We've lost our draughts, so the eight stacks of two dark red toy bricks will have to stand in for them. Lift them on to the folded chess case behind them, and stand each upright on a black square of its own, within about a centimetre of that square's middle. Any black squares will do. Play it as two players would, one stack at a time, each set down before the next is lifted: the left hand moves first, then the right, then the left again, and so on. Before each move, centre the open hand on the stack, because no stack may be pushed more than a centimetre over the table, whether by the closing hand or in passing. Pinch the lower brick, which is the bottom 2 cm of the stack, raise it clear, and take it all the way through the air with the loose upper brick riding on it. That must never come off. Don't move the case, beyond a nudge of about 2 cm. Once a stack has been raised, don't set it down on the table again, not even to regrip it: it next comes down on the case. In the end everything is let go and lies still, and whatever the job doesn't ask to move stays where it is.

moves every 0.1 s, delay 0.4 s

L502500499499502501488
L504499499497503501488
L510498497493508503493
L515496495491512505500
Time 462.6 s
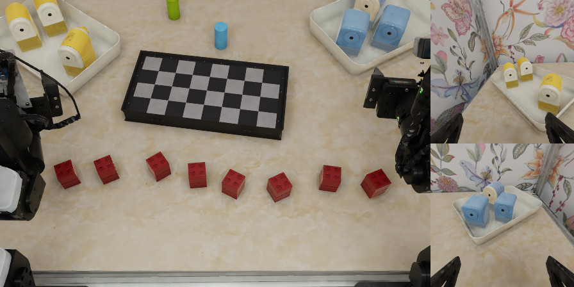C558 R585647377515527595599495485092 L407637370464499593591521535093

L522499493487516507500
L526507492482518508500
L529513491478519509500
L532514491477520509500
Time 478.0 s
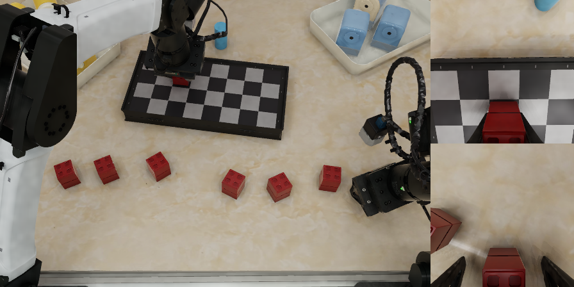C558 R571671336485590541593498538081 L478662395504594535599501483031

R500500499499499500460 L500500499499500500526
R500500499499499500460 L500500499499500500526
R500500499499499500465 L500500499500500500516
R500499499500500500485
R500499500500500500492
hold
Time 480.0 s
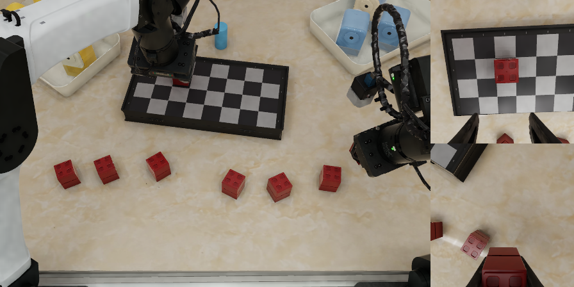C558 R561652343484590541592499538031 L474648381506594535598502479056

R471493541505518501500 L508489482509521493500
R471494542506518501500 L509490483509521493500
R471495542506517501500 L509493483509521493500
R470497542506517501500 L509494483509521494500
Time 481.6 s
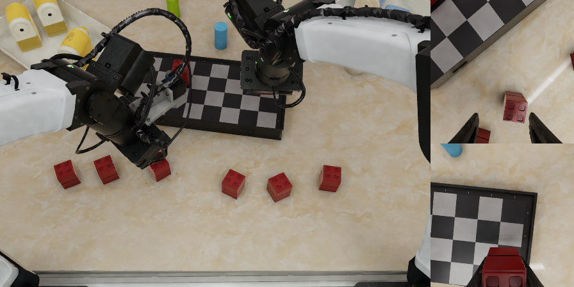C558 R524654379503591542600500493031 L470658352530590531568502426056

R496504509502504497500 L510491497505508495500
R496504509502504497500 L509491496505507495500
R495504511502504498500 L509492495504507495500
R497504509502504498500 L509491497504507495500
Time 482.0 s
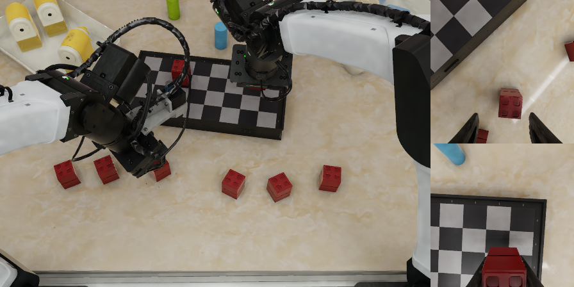C558 R520655382504591542599500489031 L470659350534589530563503422056

R499503506501503497500 L509490499504506495500
R501503505501503497500 L510490500504505495500
R501502505502503497500 L509489501504504495500
R501502504502503498500 L509490501504504495500
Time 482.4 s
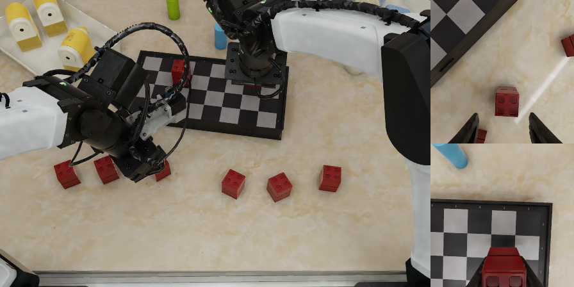C558 R518656384505591542599500487031 L470659348535589530560503420056

R501503504502502498500 L509490501503504495500
R501502504 L508491501503504496500
R501501503 L506494500502503497500
R500499503 L504497500
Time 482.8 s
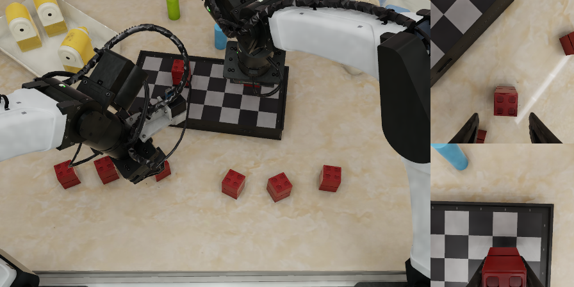C558 R518656384506591542599500486031 L470659348536588530559504419056

R499498502 L502498501
R499499502
hold
hold
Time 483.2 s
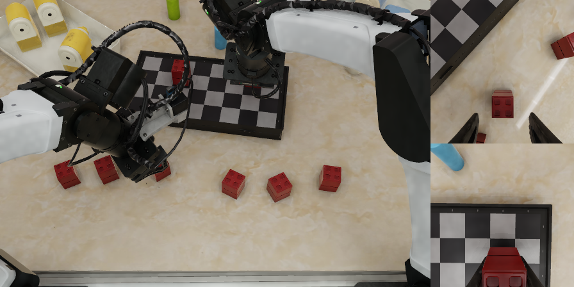C558 R519656385508590542599498485031 L472657348540586531556504417056

R499502500 L499505501499499500524
R499503500 L499509502499500500524
R500507499500501500500 L499519502498500500513
R500510498 L498527501
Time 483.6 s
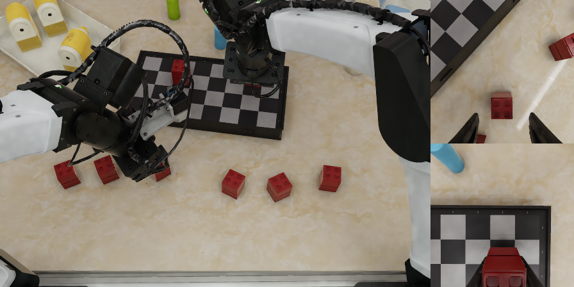C558 R519656385508590543599498484031 L473657348541586531556504417056

R501513497 L498530501
R502512497 L498520502
R503513496 L500514505
R504512496 L500513505
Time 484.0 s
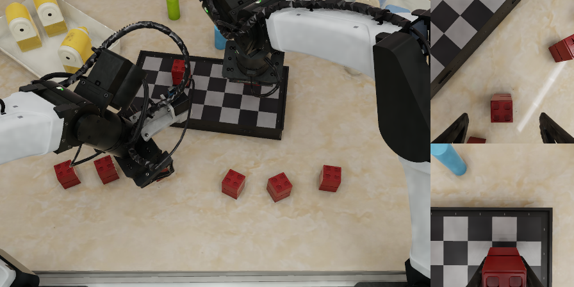C558 R518656386508589544599500484031 L473660348542586530555503417080

R504513495 L498516503
R504513495 L497517501
R504512495 L497515501
R504511495 L498511502
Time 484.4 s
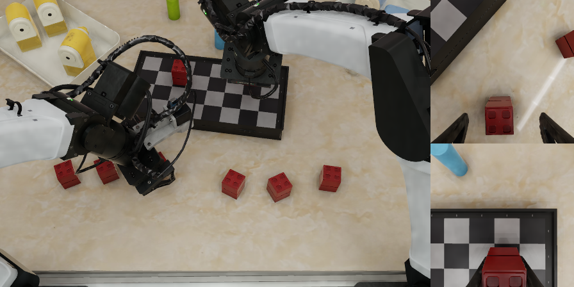C558 R517657386507589545599500484031 L474664348542586530555503416080

R504511495 L497512501
R504511495 L497513501
R504512495498500498500 L496513500
R505511495498500498500 L496510500
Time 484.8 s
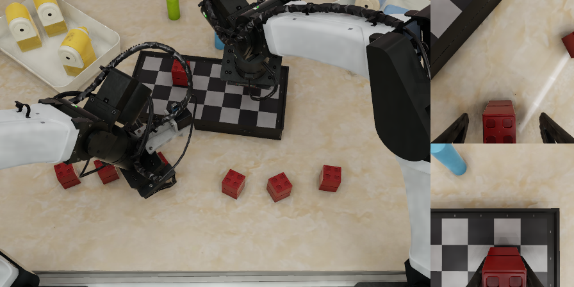C558 R517659386507589544599500484031 L473668348542586530555503416080

R505510494498500498500 L497507500
R505509494497500498500 L497506501
R504508494498500498500 L496507500
R503507495 L496507499
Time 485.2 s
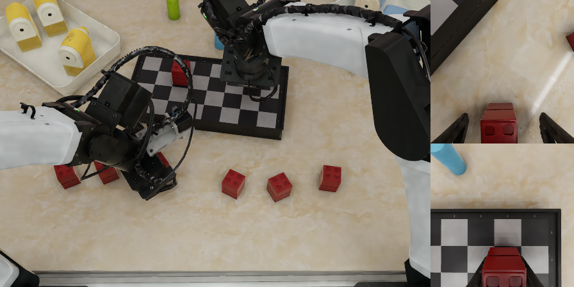C558 R517659386507589545599500484031 L474670348542586530555503416080

R503505496 L496506499
R501502499 L497504499
L499502500
hold
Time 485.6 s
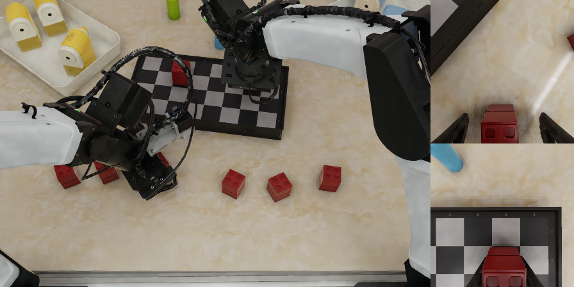C558 R518661385509590543599499484031 L473670348542586530555503416080

hold
hold
hold
R500499500500500500526 L500500500500500500460
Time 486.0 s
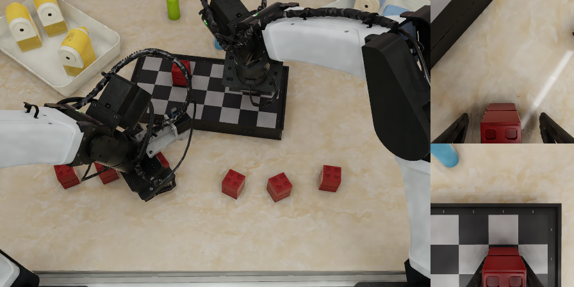C558 R518661385509590543599498484031 L473671348541586530555502417080

R500499500500500500526 L500500500500500500460
R500499500500500500515 L500500500500500500465
L500500500500500500486
L500500500500500500492
L500500500500500500495
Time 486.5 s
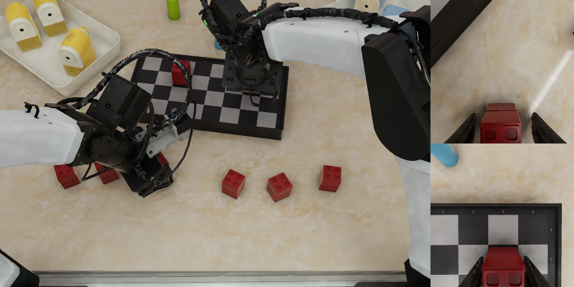C558 R518662385509590543599498484056 L473671348541586530555502417040

hold
hold
R499494497 L500493500500500500506
R499489494 L500486500
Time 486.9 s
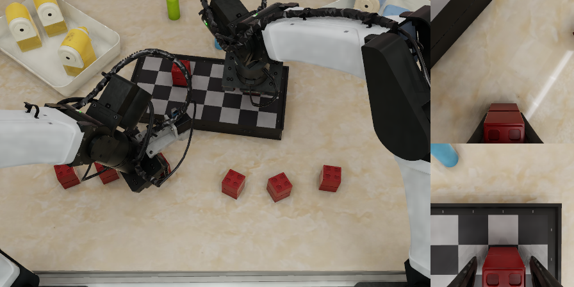C558 R519662385509590543599498484056 L473671348541586530555502417031

R498475486 L498469504500498500500
R496460479 L498452508500496499500
R499450473 L496450521501490499500
R502443470503500503500 L492459527500485499500
R506447474503501503500 L488476523497484501500
R518466469 L485487523496483502500
R528486464 L486491525496482502500
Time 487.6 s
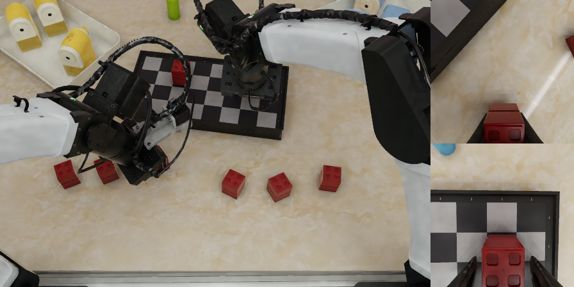C558 R517658379511591540599495485056 L473661352542585532558503418031

R532497462 L487491527498482502500
R530498465 L488490531499481501500
R527496468502501502500 L489490534500480501500
R524497472504501503500 L489492534500481501500
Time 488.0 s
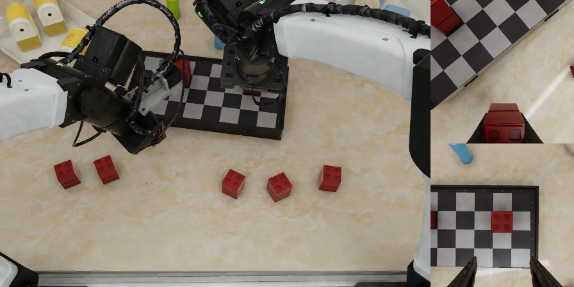C558 R520647371509590543599498484056 L469656360537586537570501428031

R524499473504501503500 L489493535500480501500
R524501475504501504500 L489493536499480501500
R524503476504501503500 L490493535500481501500
R524504476504501503500 L490495537500480501500
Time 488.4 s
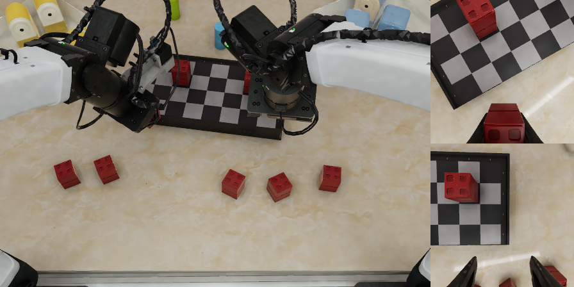C558 R530649360512591539599494484056 L466655368531586541580500440031

R523504478504501504500 L491497535500481501500
R522504479504501503500 L491498533500482501500
R516502486504501503500 L492497525500485502500
R512501489503501503500 L493497521500487502500
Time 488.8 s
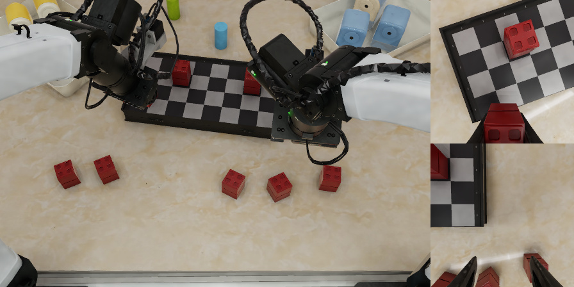C558 R540652349512591540598495483056 L463654380523586545590499457031

R510501491503501503500 L494497520500489502500
R510501491503501503500 L495498519500490501500
R509500492503500503500 L494498516500491502500
R508500494502500502500 L494498513500492502500
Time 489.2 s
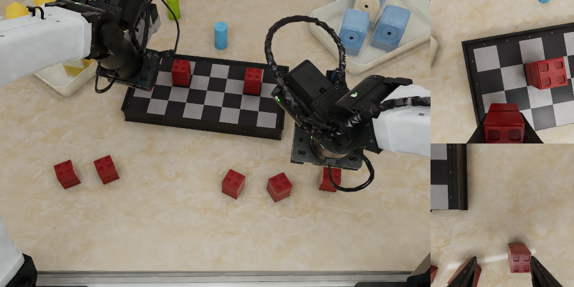C558 R545655342511591541598495483056 L462655388517587547595499469031

R506499495 L495497511500493502500
R505500495 L496497511500494502500
R505500495 L496498511500494502500
R506500494 L496498512500494502500
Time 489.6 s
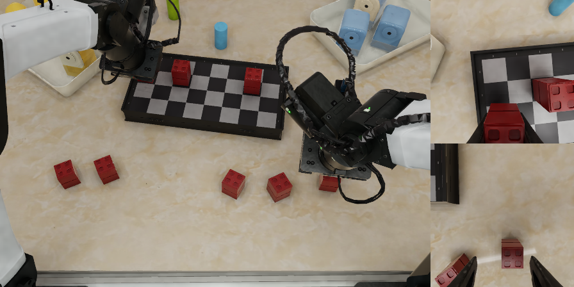C558 R549656339510590542598496483056 L461656393513587548597498477031

R505499496 L496498510500495502500
R503498497 L495497507501496502500
R502498499 L495496504501497502500
R501498499 L495496503501497502500
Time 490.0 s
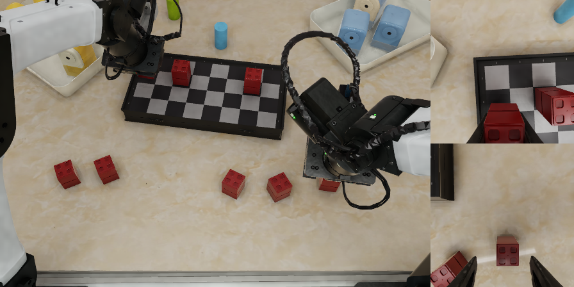C558 R550657338511590541598496483056 L461656395512587548598498480031

R502498499 L496496503501497502500
R501498499 L496496503501498502500
R501498500 L496496503
L498496502
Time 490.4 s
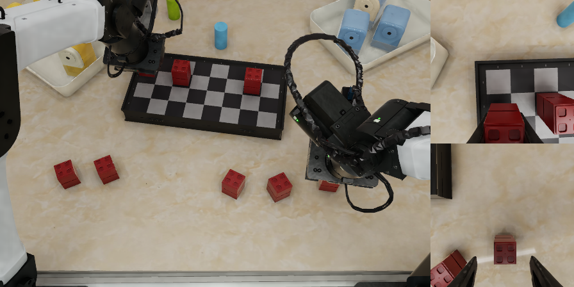C558 R551657337510590542598496483056 L461657396511587548598498481031

L499498502
L500499500
hold
hold
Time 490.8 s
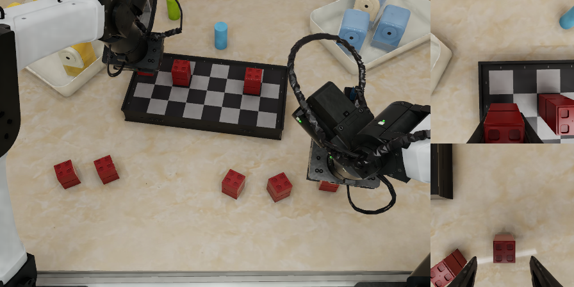C558 R551657337509590543598498483056 L460656397509587549599499483031

hold
hold
hold
R500505499500500501518 L500502500
R501510499500501500518 L500504501500500501500
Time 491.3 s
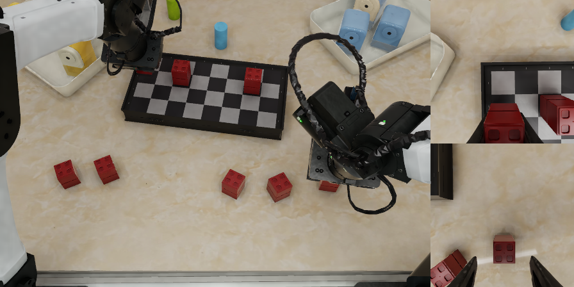C558 R551657337509590543598498483056 L460656397508587549599500483031

R501518499500501500510 L500508500
R499522501 L500511501
R498524502 L500513500501500501500
R497521503 L500513500
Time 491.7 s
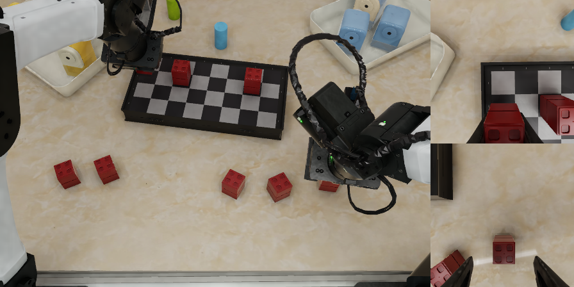C558 R551658336509590543599498483073 L460656397508587549599500484031

R496516504 L500513499
R496513504 L501512499
R497512504 L501512500
R498511502 L501512499
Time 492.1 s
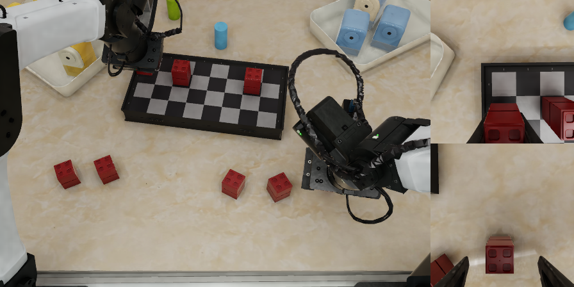C558 R552665335510590542598497483074 L460657397507587549599501484031

R498508502 L501511498
R499508501 L501511498
R499510501 L501511498
R500510500 L501511497
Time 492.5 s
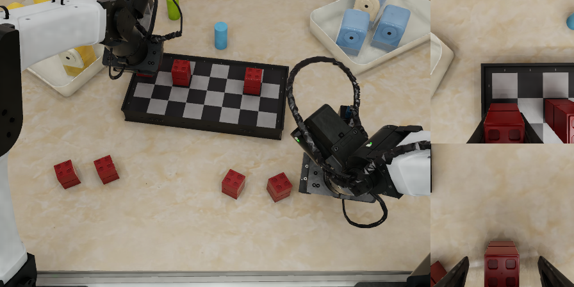C558 R552668336509590543599498483074 L460658398507586550599501484031

R500507500 L501510497
R500504501 L501509497
R500503501 L501508498
R500503500 L501508497
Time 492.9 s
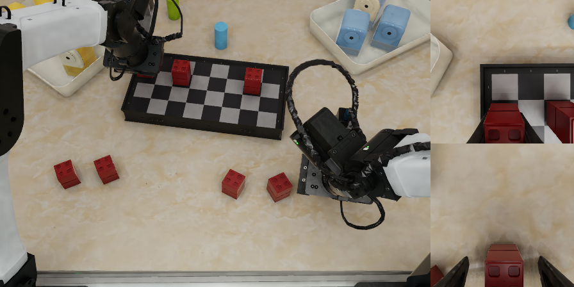C558 R551670336509590543599499483074 L460659398507586550599501484031

R501503499 L500507497
R501503499 L500505498
hold
hold
